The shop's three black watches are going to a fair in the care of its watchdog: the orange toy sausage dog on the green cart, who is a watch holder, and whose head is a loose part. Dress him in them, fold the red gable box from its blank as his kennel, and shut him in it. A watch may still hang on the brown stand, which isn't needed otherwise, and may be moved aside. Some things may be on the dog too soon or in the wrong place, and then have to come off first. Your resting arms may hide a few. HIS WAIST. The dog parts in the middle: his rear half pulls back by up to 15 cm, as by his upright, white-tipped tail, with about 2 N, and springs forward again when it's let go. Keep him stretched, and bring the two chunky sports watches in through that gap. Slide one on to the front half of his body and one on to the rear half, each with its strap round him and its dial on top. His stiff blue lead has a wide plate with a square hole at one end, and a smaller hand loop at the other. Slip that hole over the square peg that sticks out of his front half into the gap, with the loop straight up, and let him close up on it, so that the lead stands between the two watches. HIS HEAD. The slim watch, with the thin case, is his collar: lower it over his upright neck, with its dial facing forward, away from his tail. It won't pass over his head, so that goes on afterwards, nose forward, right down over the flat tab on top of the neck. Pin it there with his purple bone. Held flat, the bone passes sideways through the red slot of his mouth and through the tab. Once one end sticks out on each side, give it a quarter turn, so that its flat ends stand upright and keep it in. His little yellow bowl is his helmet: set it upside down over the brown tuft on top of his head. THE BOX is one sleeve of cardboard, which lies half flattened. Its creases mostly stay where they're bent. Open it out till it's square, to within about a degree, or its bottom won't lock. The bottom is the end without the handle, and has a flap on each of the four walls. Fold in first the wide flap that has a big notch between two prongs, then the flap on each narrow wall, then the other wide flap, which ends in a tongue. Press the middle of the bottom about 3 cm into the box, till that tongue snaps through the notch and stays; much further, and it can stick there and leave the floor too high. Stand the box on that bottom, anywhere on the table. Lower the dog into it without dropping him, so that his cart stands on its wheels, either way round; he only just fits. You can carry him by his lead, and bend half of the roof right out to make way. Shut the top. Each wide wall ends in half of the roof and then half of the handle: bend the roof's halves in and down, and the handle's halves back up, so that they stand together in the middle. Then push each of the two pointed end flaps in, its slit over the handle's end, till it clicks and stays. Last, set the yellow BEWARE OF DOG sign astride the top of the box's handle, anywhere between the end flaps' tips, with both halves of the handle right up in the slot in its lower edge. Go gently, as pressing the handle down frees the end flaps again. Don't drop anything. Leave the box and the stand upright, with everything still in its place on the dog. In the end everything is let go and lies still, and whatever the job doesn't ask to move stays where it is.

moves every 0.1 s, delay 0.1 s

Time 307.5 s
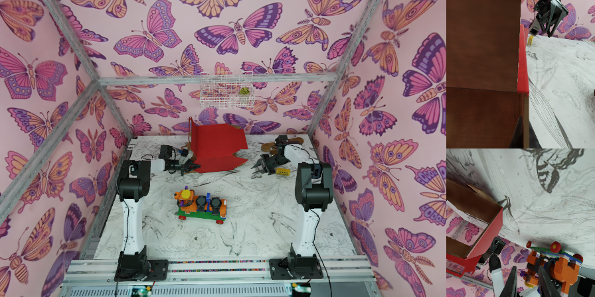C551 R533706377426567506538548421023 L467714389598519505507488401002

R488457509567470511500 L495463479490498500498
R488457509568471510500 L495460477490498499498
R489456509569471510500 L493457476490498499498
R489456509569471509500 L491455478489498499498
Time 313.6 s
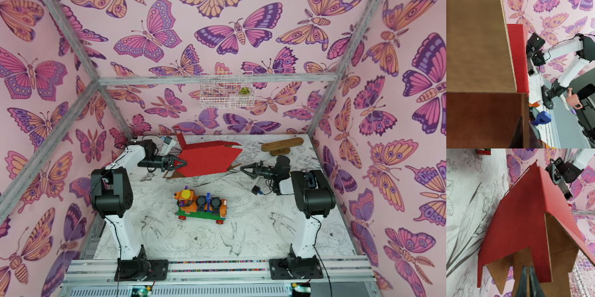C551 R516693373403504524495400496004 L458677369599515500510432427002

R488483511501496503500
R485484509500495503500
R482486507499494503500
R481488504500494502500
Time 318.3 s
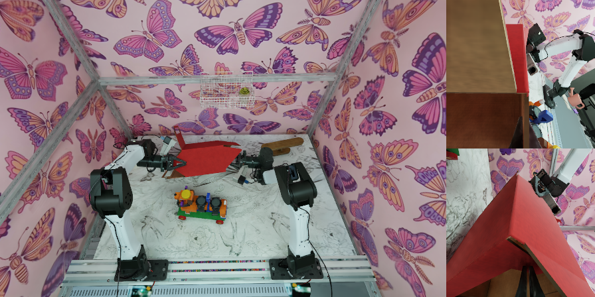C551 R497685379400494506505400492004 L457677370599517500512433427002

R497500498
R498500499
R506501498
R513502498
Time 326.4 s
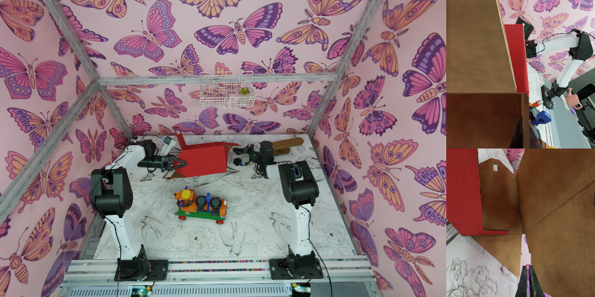C551 R511700410419517557506407537004 L458677369599515500510432427002

R511536528497507495500 L498501502
R510539529497507495500 L498501502
R507537535498506496500 L498501502
R504535533497504496500 L499501502
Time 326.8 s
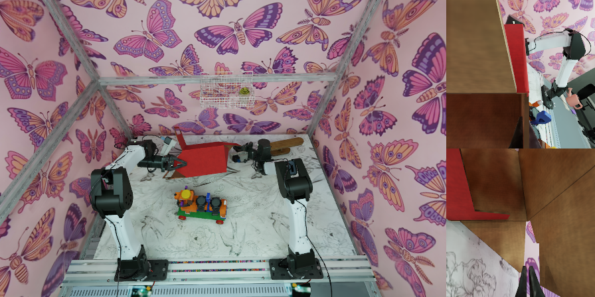C551 R511706420423520561505407537004 L458677369599515500510432427002

R504529522497503497500 L499501502
R503524518497502497500 L498501502
R502522515497502498500 L498501502
R501523516497501498500 L498501502
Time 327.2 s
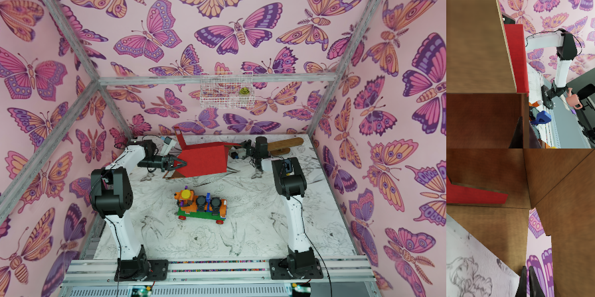C551 R511709427425521562505407536004 L458677369599515500510432427002

R501526513497501498500 L499501502
R502525510497501498500 L499501502
R502524508497501498500 L499501502
R502523507497501498500 L498501502
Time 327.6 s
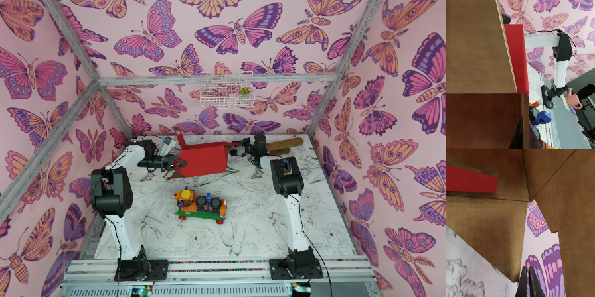C551 R510710431425521563505407537004 L458677369599515500510432427002

R502523508497501498500 L498501502
R502523508497500498500 L498501502
R503522506497500498500 L498500502
R503522503497500498500 L498501502
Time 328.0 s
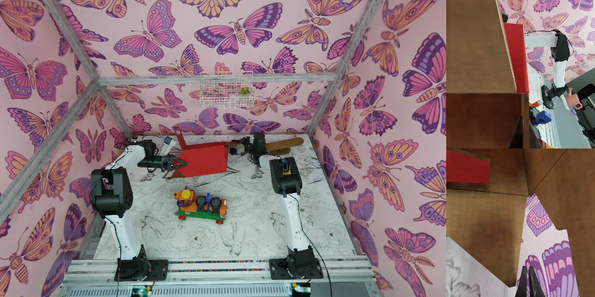C551 R510711434425521563505407537004 L458677369599515500510432427002

R503521500497500499500 L499501502
R503521499 L499501501
R504521499 L499501502
R503521499 L498501502
R504521499 L498501502
R503521499 L498501502
R503521499 L498501502
R503521499 L499501502
R504521499 L499501502
R504521499 L499501502
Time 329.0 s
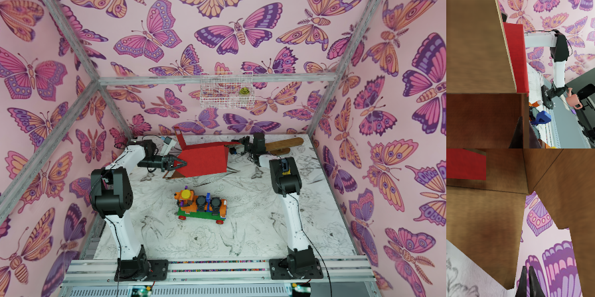C551 R510712434425522563505407537004 L458677369599515500510432427002

R502519498 L498501502
R501516498 L498501502
R502515498 L498501502
R502515499 L498501502
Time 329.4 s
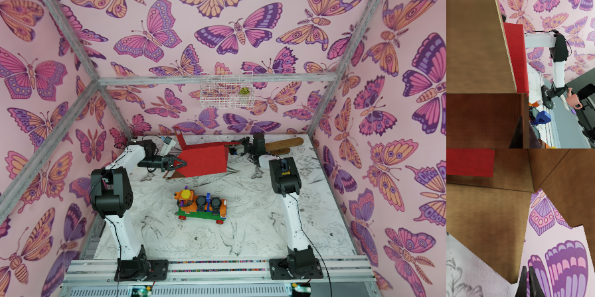C551 R510713434425522563504408538004 L458677369599515500510432427002

R502515499 L498501502
R502515498 L499501502
R502515498 L499501502
R502515498 L498501502
R501515498 L498501502
R502515498 L498501502
R501514498 L499501502
R501513498 L499501502
R501513498 L498501502
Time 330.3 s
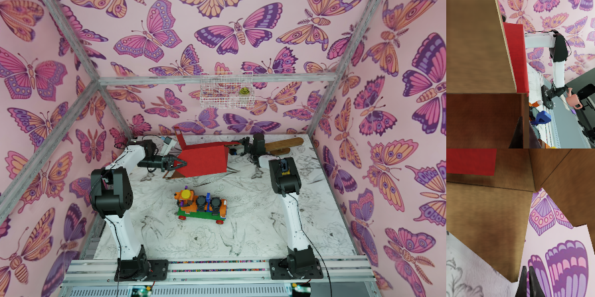C551 R510713434425522563504407537004 L458677369599515500510432427002

R501513498 L498501502
R505511500499501498500 L498501502
R509509502499502498500 L499501502
R511509504500503497500 L498501502
R514508505500503497500 L498501502
R511512504500503497500 L498501502
R507515503499502498500 L499501502
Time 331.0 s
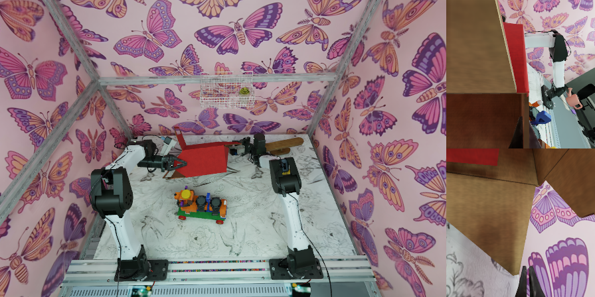C551 R512714435427523564503407537004 L458677369599515500510432427002

R503514502 L499501502
R500512501 L498501502
R499508501 L498501502
R498504501 L498501502
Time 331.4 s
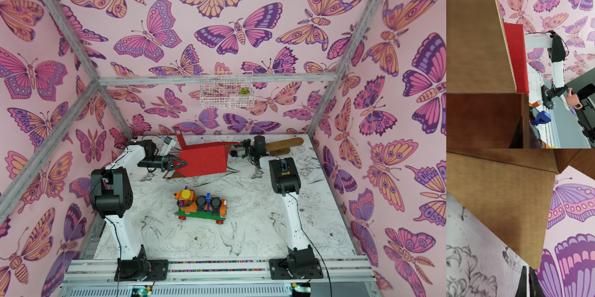C551 R512719435427525564503408539004 L458677369599515500510432427002

R498504501 L499501502
R497505500503501500500 L499501502
R496505500503501500500 L498501502
R496503500 L498501502
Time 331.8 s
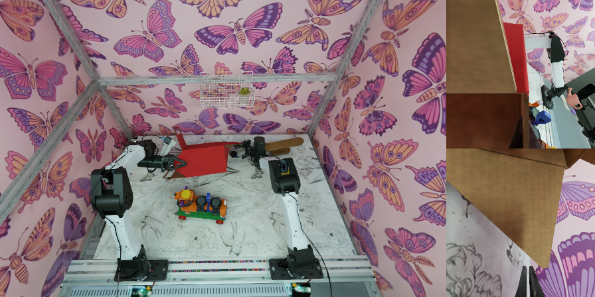C551 R513721435428525565503408539004 L458677369599515500510432427002

R497502499 L498501502
R498501499 L499501502
L499501502
L498501502
